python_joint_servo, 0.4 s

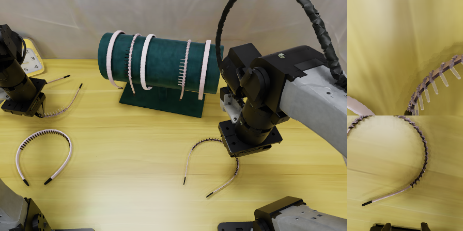R joints 19 66 50 -74 0 7, 159 -177 113, 1 0 -100, 21 -98 1, 26. L joints 14 109 71 -53 0 -64, 322 310 29, -1 -1 -100, 98 -21 -1, 2. Camera -58 -21 592, 54 -4 -84, -4 -100 2
right.servo_j([0.329, 1.160, 0.876, -1.284, 0.007, 0.116])
right.gripper.move(0.026)
left.servo_j([0.244, 1.897, 1.238, -0.924, 0.003, -1.109])
left.gripper.move(0.002)

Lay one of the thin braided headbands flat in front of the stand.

left.servo_j([0.313, 1.761, 1.170, -0.973, 0.006, -0.650])
left.gripper.move(0.000)
